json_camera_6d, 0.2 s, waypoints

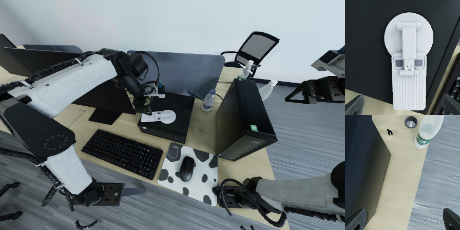R 451 -56 330, 2 15 99, 100 0 -2, 94. L -112 -46 495, 36 54 76, 5 81 -59, 94. Camera 543, -3 -60 -80
{"right": {"position": [0.451, -0.056, 0.330], "rotation": [-0.001, -0.989, 0.145, 1.000, -0.004, -0.022], "gripper": 0.094}, "left": {"position": [-0.112, -0.046, 0.495], "rotation": [0.933, -0.246, -0.261, 0.047, 0.806, -0.591], "gripper": 0.094}}

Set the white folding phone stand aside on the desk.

{"right": {"position": [0.451, -0.056, 0.330], "rotation": [-0.001, -0.989, 0.145, 1.000, -0.004, -0.022], "gripper": 0.094}, "left": {"position": [-0.111, -0.040, 0.492], "rotation": [0.934, -0.246, -0.261, 0.037, 0.790, -0.613], "gripper": 0.094}}
